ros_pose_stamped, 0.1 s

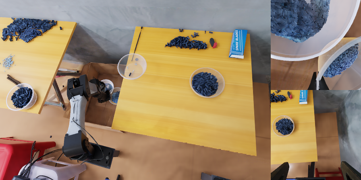R 269 -347 811, 47 0 -88, -2 -100 -1, 92. L 365 449 71, 16 -19 -97, 47 -85 24, 5. Camera 65 20 1221, 33 20 -92, 24 -96 -12
right_pose: {position: {x: 0.2690, y: -0.3474, z: 0.8109}, orientation: {x: -0.971, y: 0.009, z: -0.241, w: 0.003}}
right_gripper: {position: 0.0922}
left_pose: {position: {x: 0.3649, y: 0.4488, z: 0.0712}, orientation: {x: 0.959, y: 0.254, z: 0.056, w: 0.112}}
left_gripper: {position: 0.0048}

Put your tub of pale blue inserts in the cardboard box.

right_pose: {position: {x: 0.2692, y: -0.3474, z: 0.8110}, orientation: {x: -0.971, y: 0.009, z: -0.241, w: 0.003}}
left_pose: {position: {x: 0.3463, y: 0.4314, z: 0.0539}, orientation: {x: 0.958, y: 0.258, z: 0.034, w: 0.121}}
left_gripper: {position: 0.0003}
